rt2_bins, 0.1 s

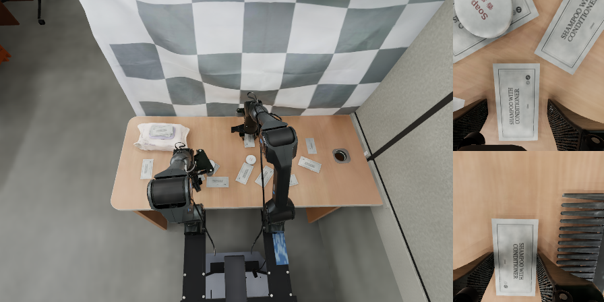R 374 -79 13, -1 -1 -100, 5 -100 1, 45. L 170 171 12, 0 0 -100, -88 -47 0, 67. Camera -174 29 940, 46 0 -89, -1 -100 0

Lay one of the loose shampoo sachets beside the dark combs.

0 128 128 128 128 128 128 166 128 128 128 128 128 128 84
